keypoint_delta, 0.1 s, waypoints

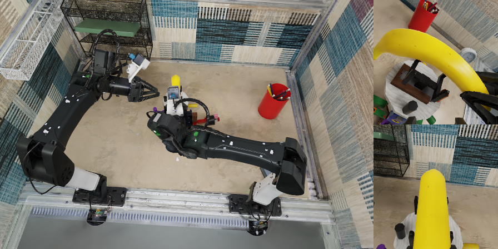R -23 637 448, -2 25 97, 100 -6 3, 24. L -98 632 486, 93 37 9, 29 -53 -79, 31. Camera 946, 2 87 49, 100 -2 0

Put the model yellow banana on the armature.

R499513500522501501475504499 L500500500499502504501497497
